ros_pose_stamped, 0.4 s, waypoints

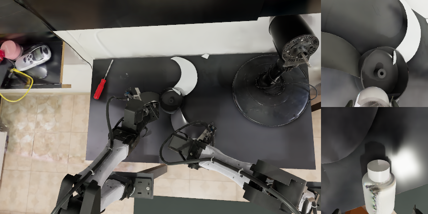R 141 44 74, 0 9 -100, -52 -85 -7, 68. L 318 212 135, 60 -20 -77, 27 -86 43, 33. Camera 147 0 1081, 17 18 -97, 3 -98 -18
right_pose: {position: {x: 0.1415, y: 0.0440, z: 0.0745}, orientation: {x: -0.963, y: 0.267, z: 0.014, w: 0.042}}
right_gripper: {position: 0.0680}
left_pose: {position: {x: 0.3178, y: 0.2124, z: 0.1345}, orientation: {x: 0.920, y: 0.199, z: 0.288, w: 0.174}}
left_gripper: {position: 0.0330}

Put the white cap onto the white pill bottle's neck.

right_pose: {position: {x: 0.2227, y: 0.0355, z: 0.1392}, orientation: {x: -0.889, y: 0.347, z: 0.203, w: 0.218}}
right_gripper: {position: 0.0629}
left_pose: {position: {x: 0.3057, y: 0.1731, z: 0.1548}, orientation: {x: 0.885, y: 0.248, z: 0.306, w: 0.248}}
left_gripper: {position: 0.0000}
